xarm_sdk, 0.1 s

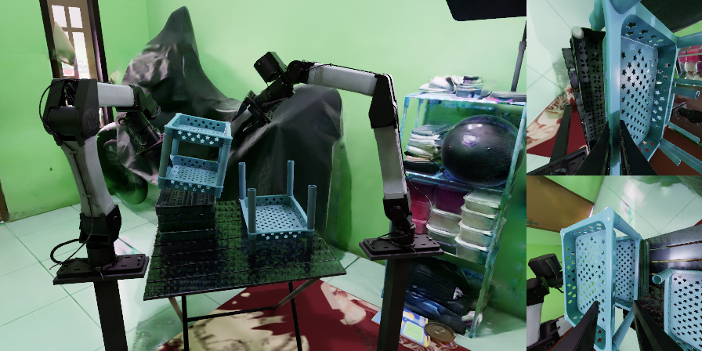R 261 26 319, 35 68 -64, -1 -69 -73, 46. L 273 256 191, 19 -45 -87, -2 -89 46, 12. Camera -832 102 504, 94 -13 -31, -13 -99 0
right.set_servo_cartesian([260.8, 25.8, 318.9, -131.6, -13.7, -15.5])
right.set_gripper_position(412)
left.set_servo_cartesian([273.5, 255.8, 190.8, 152.4, -10.3, 4.4])
left.set_gripper_position(107)

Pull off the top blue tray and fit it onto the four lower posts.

right.set_servo_cartesian([259.3, 33.3, 322.8, -129.9, -13.1, -15.4])
right.set_gripper_position(401)
left.set_servo_cartesian([273.4, 255.7, 190.8, 152.4, -10.2, 4.4])
left.set_gripper_position(0)
